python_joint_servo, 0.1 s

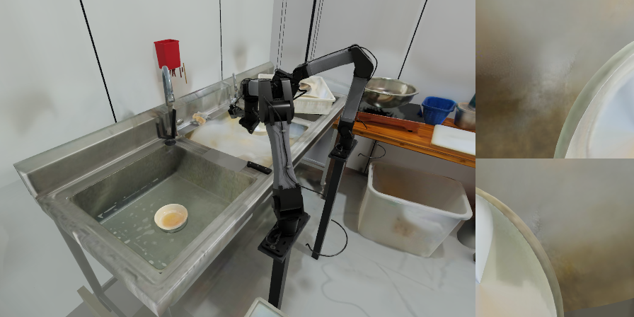R joints 14 86 63 -45 -6 44, 323 -204 181, 31 21 -93, -43 -84 -33, 61. L joints -43 125 111 -55 7 -45, 364 -44 171, 18 -31 -94, 0 -95 31, 6. Camera -193 848 707, 48 -68 -55, -82 -58 0
right.servo_j([0.249, 1.504, 1.100, -0.788, -0.109, 0.770])
right.gripper.move(0.061)
left.servo_j([-0.742, 2.180, 1.930, -0.964, 0.118, -0.791])
left.gripper.move(0.006)

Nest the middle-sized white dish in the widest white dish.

right.servo_j([0.236, 1.520, 1.080, -0.751, -0.143, 0.768])
right.gripper.move(0.062)
left.servo_j([-0.741, 2.171, 1.933, -0.967, 0.118, -0.791])
left.gripper.move(0.000)
